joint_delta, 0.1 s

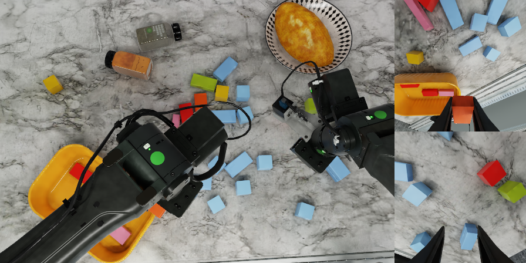R joints 13 89 61 -55 1 -31, 284 -240 74, 13 1 -99, 69 -72 8, 47. L joints -50 105 95 -82 3 -12, 205 44 143, -5 0 -100, -63 -78 3, 28. Camera 152 -3 749, 25 -1 -97, -6 -100 0

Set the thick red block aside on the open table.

R568561570477522488501 L518449471503477621472
